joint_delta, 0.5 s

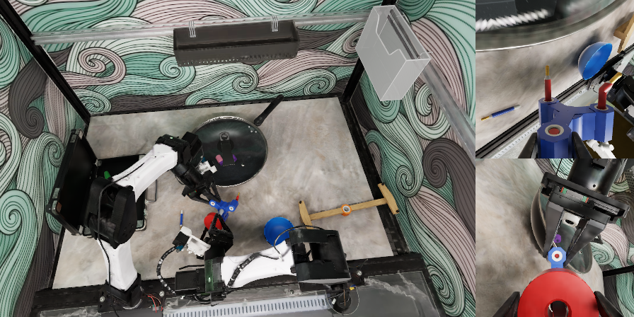R joints 91 108 69 -45 72 27, 157 39 157, 96 4 -28, 25 -55 80, 60. L joints -30 114 89 -73 44 -18, 244 35 128, -43 -55 -72, 0 -80 61, 26. Camera -116 -31 968, 52 -2 -86, -9 -100 -3

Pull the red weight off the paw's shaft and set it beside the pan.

R524516540443510536459 L504524516522500495474
